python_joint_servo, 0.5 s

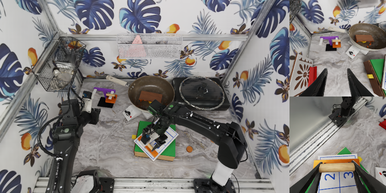R joints 49 102 86 -65 -38 -84, 165 32 166, -40 50 -77, 72 69 7, 68. L joints 12 53 55 -37 15 10, 302 302 263, 81 -14 -57, -17 -98 0, 45. Camera -122 54 902, 62 0 -78, 0 -100 1
right.servo_j([0.858, 1.788, 1.499, -1.138, -0.666, -1.466])
right.gripper.move(0.068)
left.servo_j([0.205, 0.932, 0.957, -0.650, 0.260, 0.182])
left.gripper.move(0.045)

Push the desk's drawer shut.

right.servo_j([0.848, 1.813, 1.536, -1.146, -0.719, -1.494])
right.gripper.move(0.027)
